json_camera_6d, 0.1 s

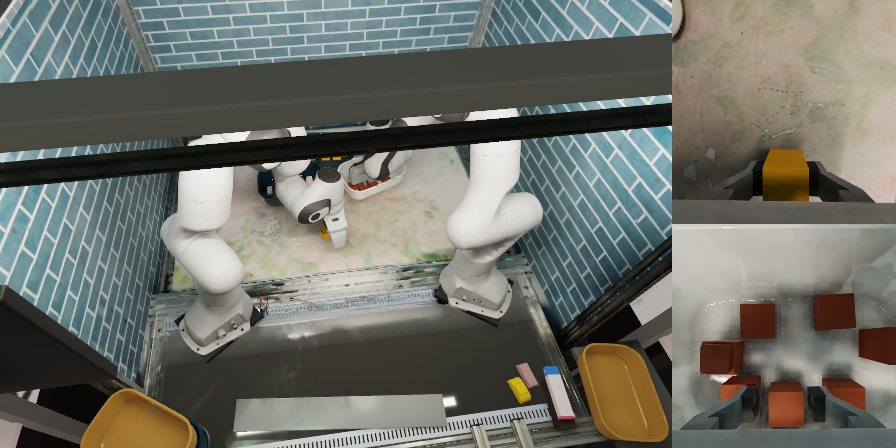R 137 -165 1549, -1 59 81, 88 -39 29, 42. L -21 24 1410, -1 58 81, 32 77 -55, 31. Camera 1191, 0 -59 -81
{"right": {"position": [0.137, -0.165, 1.549], "rotation": [-0.482, -0.708, 0.516, 0.876, -0.386, 0.290], "gripper": 0.042}, "left": {"position": [-0.021, 0.024, 1.410], "rotation": [0.947, -0.258, 0.192, 0.322, 0.770, -0.550], "gripper": 0.031}}

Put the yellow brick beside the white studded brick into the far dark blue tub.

{"right": {"position": [0.139, -0.165, 1.546], "rotation": [-0.483, -0.707, 0.517, 0.876, -0.387, 0.289], "gripper": 0.043}, "left": {"position": [-0.033, -0.037, 1.387], "rotation": [0.957, -0.230, 0.174, 0.289, 0.774, -0.564], "gripper": 0.025}}
